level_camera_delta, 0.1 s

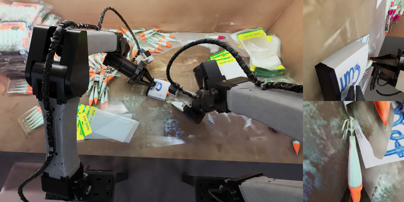R 123 530 199, -24 96 16, 60 1 80, 13. L -8 512 310, 82 48 -32, 45 -88 -16, 4. Camera 549, -2 91 42, 100 2 0

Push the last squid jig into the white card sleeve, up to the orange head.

R498496505502500501496 L499505498501502504501
